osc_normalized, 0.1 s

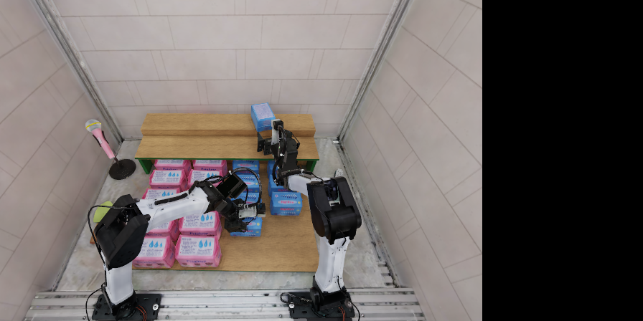R 573 -178 216, 97 23 -3, -23 97 -1, 92. L 250 -72 71, -2 -48 -88, 100 -3 0, 57. Camera -105 -59 860, 64 0 -77, -1 -100 -1

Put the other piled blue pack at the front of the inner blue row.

[-0.002, 0.001, -0.004, 0.000, 0.000, 0.000, -0.99, 0.000, 0.000, 0.000, 0.000, 0.000, 0.000, 0.66]
